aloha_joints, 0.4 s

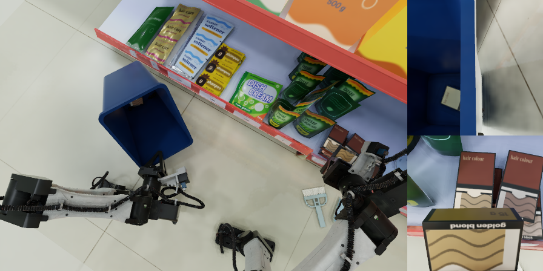R joints -34 76 72 -51 -17 -18, 310 -374 225, 62 -5 -78, -15 -99 -5, 44. L joints -80 63 22 -49 -74 -12, 181 137 115, 94 17 -28, -24 -25 -94, 6. Camera 125 -35 861, 22 7 -97, 33 -95 0
[-1.397, 1.106, 0.377, -0.848, -1.287, -0.209, 0.07, -0.587, 1.322, 1.251, -0.886, -0.301, -0.320, 0.47]

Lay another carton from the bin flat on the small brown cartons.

[-1.397, 1.106, 0.377, -0.848, -1.287, -0.209, 0.00, -0.714, 1.420, 1.346, -0.918, -0.309, -0.416, 0.00]
